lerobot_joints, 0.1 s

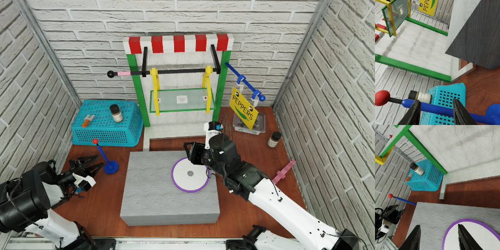R joints 39 61 53 -17 1 41, 284 -76 282, 70 56 -44, 25 -77 -58, 46. L joints 35 94 20 56 88 88, 291 303 151, 61 -80 -1, -29 -21 -94, 39. Camera -115 -57 903, 62 0 -78, 0 -100 1
{"right_j1.pos": 39.4, "right_j2.pos": 61.0, "right_j3.pos": 52.8, "right_j4.pos": -17.4, "right_j5.pos": 0.9, "right_j6.pos": 40.6, "right_grip.pos": 51, "left_j1.pos": 35.2, "left_j2.pos": 94.2, "left_j3.pos": 19.5, "left_j4.pos": 56.2, "left_j5.pos": 87.9, "left_j6.pos": 88.0, "left_grip.pos": 43}

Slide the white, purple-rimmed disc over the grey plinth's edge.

{"right_j1.pos": 35.6, "right_j2.pos": 60.5, "right_j3.pos": 56.9, "right_j4.pos": -27.4, "right_j5.pos": -9.0, "right_j6.pos": 25.9, "right_grip.pos": 52, "left_j1.pos": 30.2, "left_j2.pos": 99.4, "left_j3.pos": 18.9, "left_j4.pos": 68.3, "left_j5.pos": 86.9, "left_j6.pos": 95.3, "left_grip.pos": 44}
